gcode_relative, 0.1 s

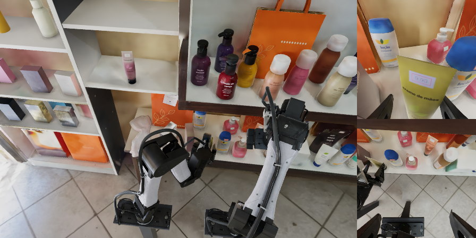R 191 -225 312, 49 -2 -87, 1 -100 3, 92. L 323 -53 78, 93 -26 -26, -27 -96 0, 59. Camera -287 19 955, 65 7 -76, 11 -99 1

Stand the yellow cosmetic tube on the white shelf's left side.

T2 G91 G1 X0.5 Y-0.5 Z-0.5 A0.1 B0.0 C-0.2 S53.1
